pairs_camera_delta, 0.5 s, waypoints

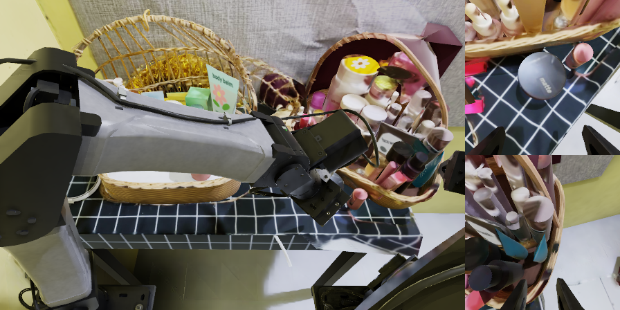R 407 27 507, 18 -10 98, 96 21 -16, 33. L 155 71 540, 41 28 87, 63 60 -49, 82. Camera 551, 0 -62 -78

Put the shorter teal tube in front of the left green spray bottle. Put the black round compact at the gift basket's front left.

R: position x=-1 y=-6 z=+1 rotation rx=+1.3 ry=-0.3 rz=-1.0 grip=-1 | L: position x=+20 y=-17 z=+1 rotation rx=+3.0 ry=+1.8 rz=-2.0 grip=+1
